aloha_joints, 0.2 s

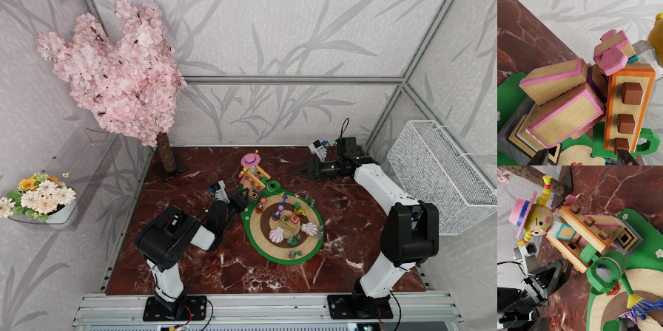R joints 5 100 81 -36 -55 14, 404 -128 209, 26 85 -47, 31 -53 -79, 49. L joints -31 103 27 67 -2 -56, 379 83 110, 87 -48 -14, -17 -55 82, 45. Camera -128 68 882, 64 -1 -77, -1 -100 0
[-0.549, 1.793, 0.476, 1.177, -0.039, -0.973, 0.48, 0.092, 1.753, 1.421, -0.620, -0.962, 0.251, 0.53]

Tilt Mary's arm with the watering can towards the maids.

[-0.546, 1.768, 0.493, 1.248, -0.050, -0.976, 0.49, 0.092, 1.753, 1.421, -0.620, -0.962, 0.251, 0.54]
